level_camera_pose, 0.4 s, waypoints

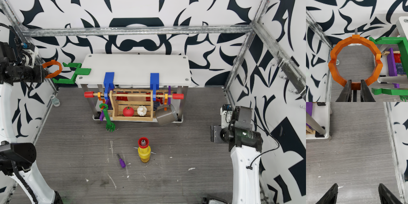R 276 666 380, 5 82 57, 100 -1 -8, 65. L -467 513 581, 5 65 76, 100 0 -6, 16. Camera 889, 0 77 63, 100 1 0
R569667345505582557600499492065 L383628395505565576600500494016

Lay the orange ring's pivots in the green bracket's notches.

R569667345505582557600499493065 L388629395505566575600500494000
